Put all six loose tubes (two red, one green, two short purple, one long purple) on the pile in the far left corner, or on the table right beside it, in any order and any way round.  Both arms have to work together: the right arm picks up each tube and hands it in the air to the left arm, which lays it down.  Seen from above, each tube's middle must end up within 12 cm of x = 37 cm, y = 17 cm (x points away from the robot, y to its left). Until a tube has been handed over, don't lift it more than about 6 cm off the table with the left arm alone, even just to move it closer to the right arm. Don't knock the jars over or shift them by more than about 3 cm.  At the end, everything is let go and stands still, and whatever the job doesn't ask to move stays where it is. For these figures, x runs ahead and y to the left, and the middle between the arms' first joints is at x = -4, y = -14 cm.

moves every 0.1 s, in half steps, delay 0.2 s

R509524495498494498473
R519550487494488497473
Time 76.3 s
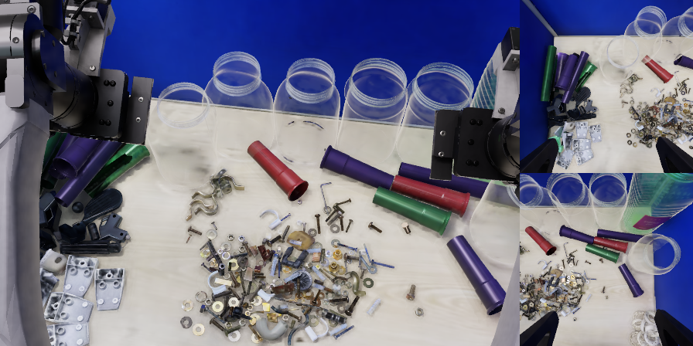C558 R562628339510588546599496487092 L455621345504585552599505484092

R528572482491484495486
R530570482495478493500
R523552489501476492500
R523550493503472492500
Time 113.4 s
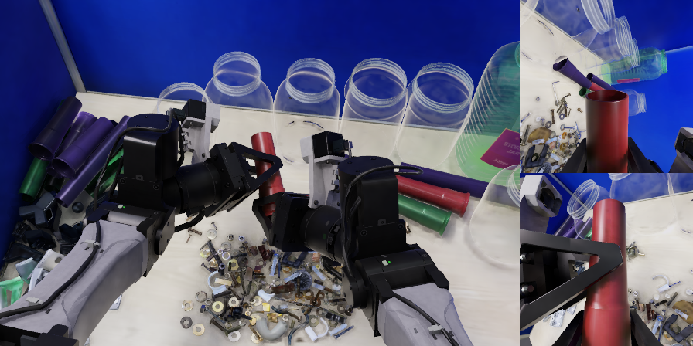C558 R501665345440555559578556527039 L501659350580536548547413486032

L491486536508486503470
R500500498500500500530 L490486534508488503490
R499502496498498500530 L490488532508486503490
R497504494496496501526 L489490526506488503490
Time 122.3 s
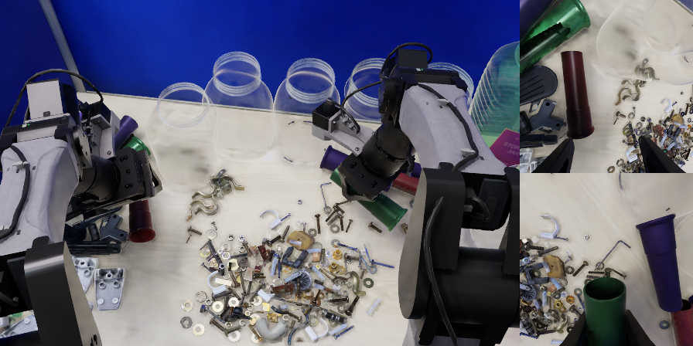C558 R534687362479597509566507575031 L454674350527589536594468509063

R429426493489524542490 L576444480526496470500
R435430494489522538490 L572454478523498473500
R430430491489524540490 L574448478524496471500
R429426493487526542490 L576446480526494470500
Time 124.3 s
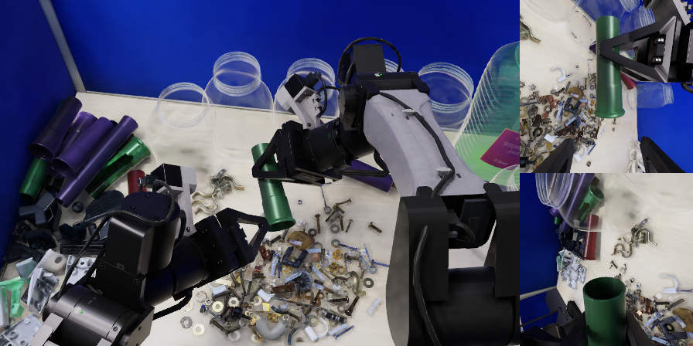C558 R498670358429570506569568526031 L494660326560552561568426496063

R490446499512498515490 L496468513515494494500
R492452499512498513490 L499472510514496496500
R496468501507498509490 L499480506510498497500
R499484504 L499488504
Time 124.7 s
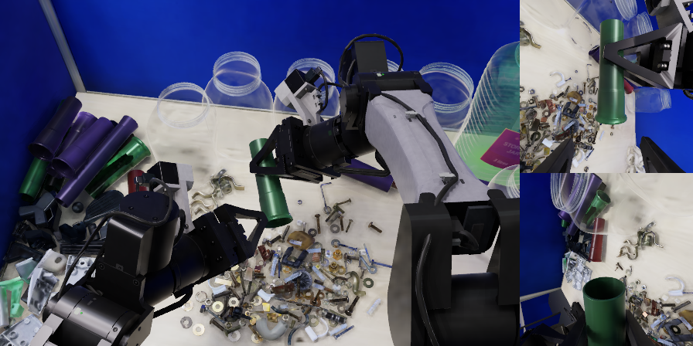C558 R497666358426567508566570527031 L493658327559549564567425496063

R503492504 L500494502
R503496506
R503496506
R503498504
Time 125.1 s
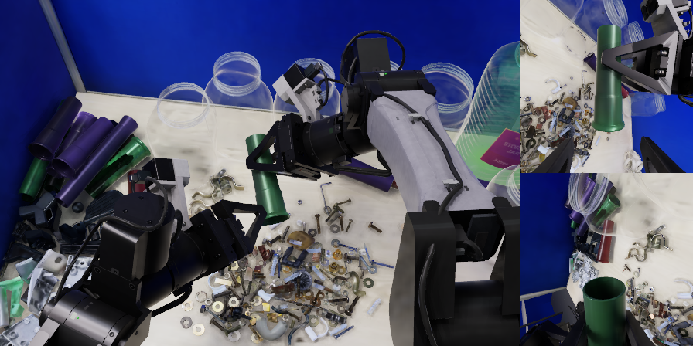C558 R496663357424564509564572528031 L493656327559546567565425494063

hold
R502504500
R502504500
R502504500
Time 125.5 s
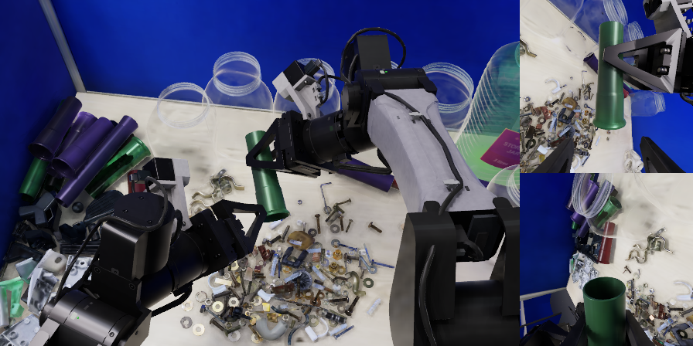C558 R496662358424564510563571530031 L493656328559546567565425494063

R502504500
R502504500
R502504500
R502504500
R502504500
R502504500 L514508516
R502504500 L526514533502502502500
L538518547504504503500
R502504500 L545516555508504501500
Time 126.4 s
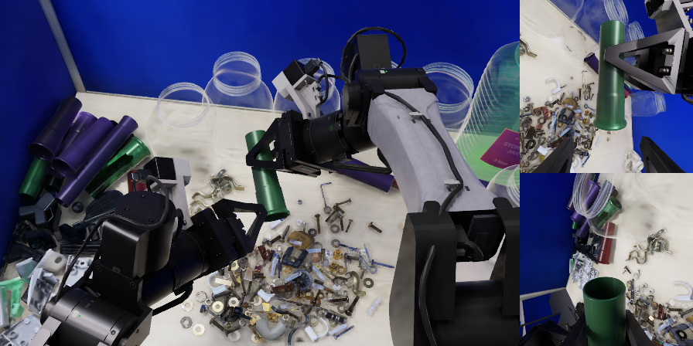C558 R496662358424564510563571530031 L494657329559546566566425495063

L540510547512504500500
L536506542514502498500
L523498525512500498460
L514490514512500496460
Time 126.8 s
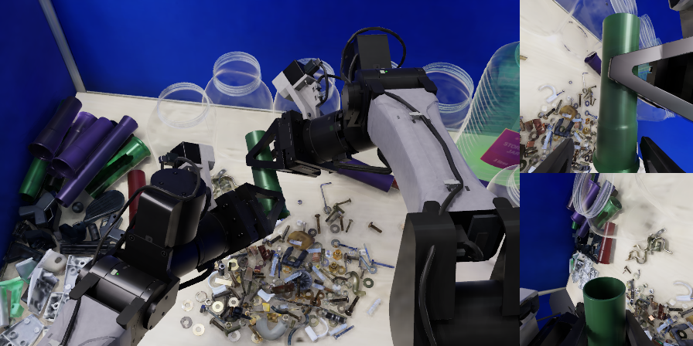C558 R496662358424564510563571530031 L499662336559550564567426495063

L503496506508496499460
L501500504504496499462
L501500504504496499462
L499500506504496499462
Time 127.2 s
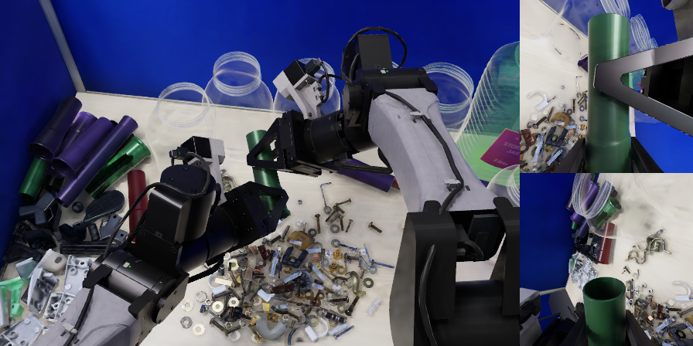C558 R496662358424564510564571531031 L502662338561547564566426491039

R498502498498502498530 L499500506
R498502498498502498530 L499498504
R498502498498502500525 L499498504
hold
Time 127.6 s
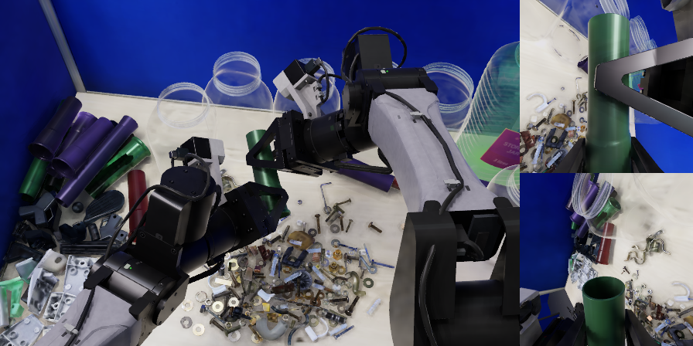C558 R496662358424564510564571531047 L502662338560546566566426491039

L503504494
L503504494
R528490498503496496500 L503504494
R556480497505494491500 L503504494
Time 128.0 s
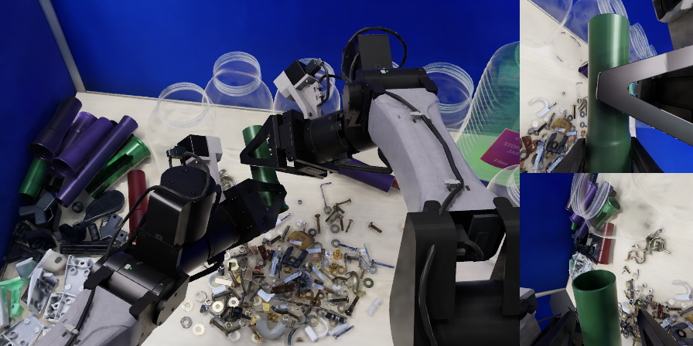C558 R496662358424564510564571529059 L501661339559545568567426491039

R581484502514488482500 L476502489498502502490
R594498506519480475500 L451502482
R570514497515478478500 L449504480
R558528494513476476489 L437508478495504511490
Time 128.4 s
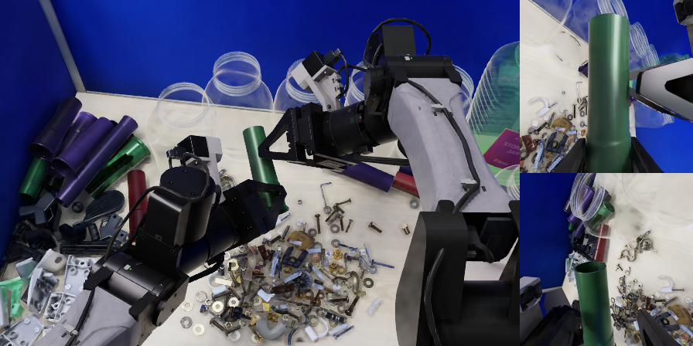C558 R505659360427567513567567533059 L500661339559544568567426491039

R552534495515474476489 L432516477492508515490
R555532503519476473494 L422516476490508519490
R556534509521476473500 L423506480494512519490
R554536509521476473500 L429496483497516521490
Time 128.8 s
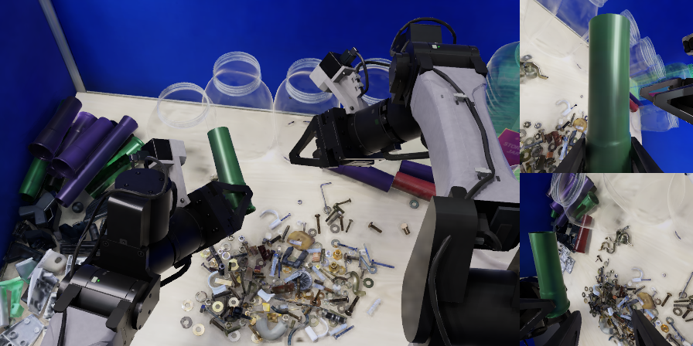C558 R514662360434574511570557543049 L488662339553547570569428496039

R552538511521476473500 L428490487499518520490
R542530511515482478500 L456490486498520516490
R546538516519478475500 L458500487496520517490
R553550521524476469500 L455504492494520519490
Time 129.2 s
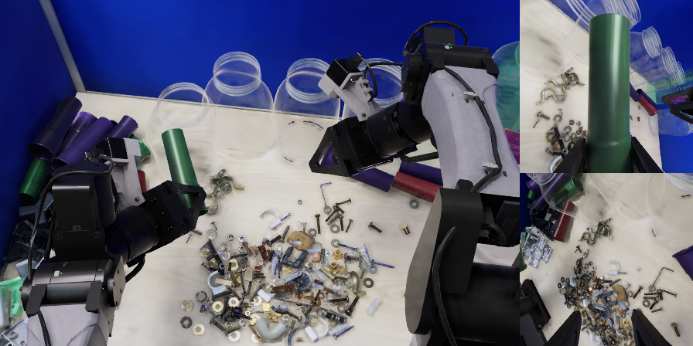C558 R521667361442580512572544554049 L473662339546554571576435500039

R547546520521478473500 L459498495498516514490
R553554521522478471500 L454502502498516516490
R557560523526474468500 L452512502496516517490
R549554518521478473500 L458502503498512514490
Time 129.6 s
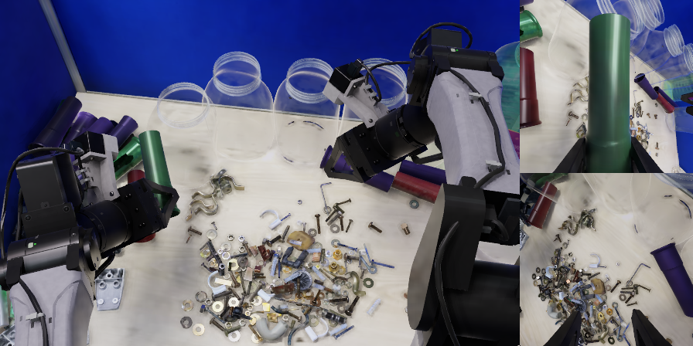C558 R527671363451586515571530564049 L464665340543561567582442500039

R551556522522476471500 L456508506498512516490
R556556525526474466500 L451514508496512519490
R547550520521478473500 L457510508496510515490
R553552521524478469500 L449518511494508517490
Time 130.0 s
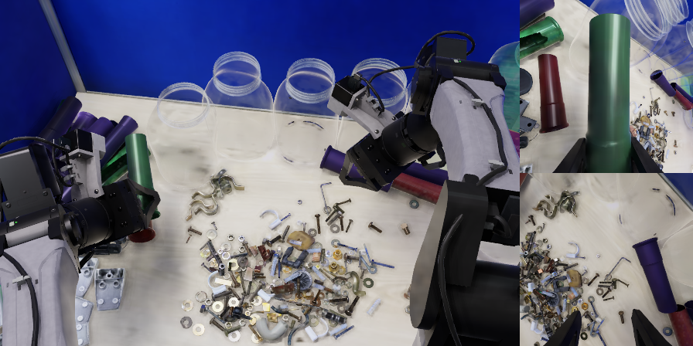C558 R532676364459589518568517572049 L458668342540566564586449499039

R556548527526476468500 L447522511495508521490
R549544522522480471500 L449520511492504517490
R550534524524480471500 L451520510494504519490
R548528524525480473500 L453512512498504518490
